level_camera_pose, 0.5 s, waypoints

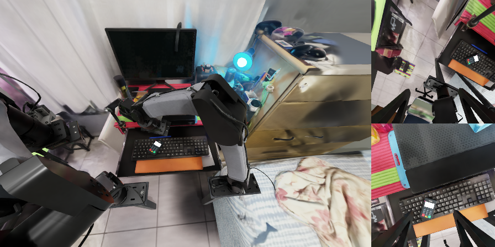R -113 500 351, 8 89 45, 97 3 -23, 79. L -365 364 173, -10 99 14, 82 0 57, 92. Camera 570, 3 79 61, 100 -4 0
R472625338508589545597503477079 L409591293490599514582500557092

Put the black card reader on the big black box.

R463645326521588542588502453080 L409591293490598514582500557092
